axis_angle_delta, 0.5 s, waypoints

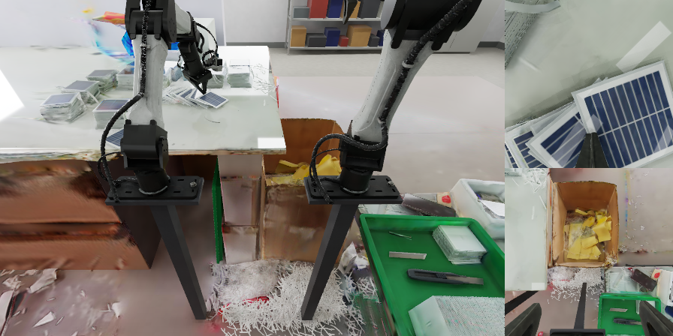R 272 -272 1104, 47 -1 -88, 1 -100 1, 92. L 518 192 822, 26 -14 -95, -72 -69 -9, 0. Camera -413 4 1205, 77 0 -64, 0 -100 0

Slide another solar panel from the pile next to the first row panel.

right position: 0.0 0.0 0.0; gripper: 9.3
left position: -3.6 -5.2 -1.7; rotation: 0.43 0.90 -0.09 3.5
